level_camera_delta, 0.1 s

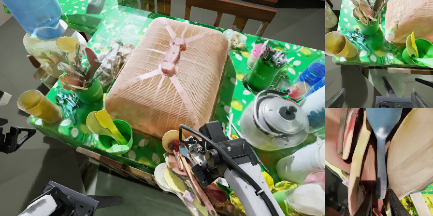R 137 632 70, -9 99 -7, 83 11 55, 23. L -406 454 174, 20 83 52, 94 -1 -34, 92. Camera 768, 0 89 46, 100 0 0

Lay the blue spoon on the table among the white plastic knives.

R500503501500499499499 L500500500500500500501
